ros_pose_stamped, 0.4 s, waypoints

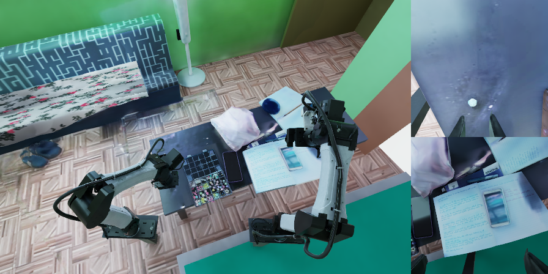R 277 -349 310, 47 1 -88, 2 -100 0, 92. L 181 161 39, 4 -5 -100, 15 -99 6, 21. Camera -142 -20 993, 52 2 -85, 3 -100 -1
right_pose: {position: {x: 0.2775, y: -0.3489, z: 0.3104}, orientation: {x: -0.970, y: -0.008, z: -0.242, w: 0.004}}
right_gripper: {position: 0.0918}
left_pose: {position: {x: 0.1814, y: 0.1611, z: 0.0390}, orientation: {x: 0.997, y: 0.074, z: 0.019, w: 0.026}}
left_gripper: {position: 0.0211}

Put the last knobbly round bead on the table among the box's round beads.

right_pose: {position: {x: 0.2775, y: -0.3487, z: 0.3106}, orientation: {x: -0.970, y: -0.009, z: -0.242, w: 0.003}}
left_pose: {position: {x: 0.1799, y: 0.1661, z: 0.0239}, orientation: {x: 0.997, y: 0.081, z: 0.002, w: 0.004}}
left_gripper: {position: 0.0206}
